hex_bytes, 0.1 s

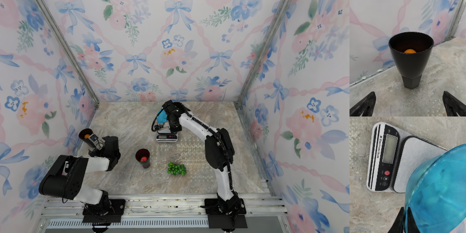R -11 764 536, -12 92 38, -26 -40 88, 5. L -457 793 427, -80 28 53, 55 1 83, 92. Camera 885, 0 78 63, 100 0 0

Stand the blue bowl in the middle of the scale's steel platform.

7FC7CB8438117FC805FFF800800800800800800013
